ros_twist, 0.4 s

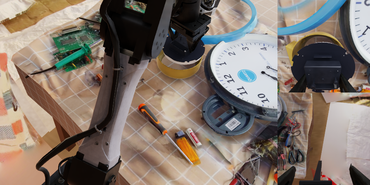R 272 -279 314, 49 -1 -87, -1 -100 0, 92. L 437 325 89, 4 -1 -100, -10 -100 1, 52. Camera -135 -2 687, 49 40 -78, 64 -77 0

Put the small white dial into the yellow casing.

right_twist: {linear: {x: 0.000, y: 0.000, z: 0.000}, angular: {x: 0.00, y: 0.00, z: 0.00}}
right_gripper: {position: 0.092}
left_twist: {linear: {x: 0.000, y: 0.000, z: -0.004}, angular: {x: 0.00, y: 0.00, z: 0.00}}
left_gripper: {position: 0.041}
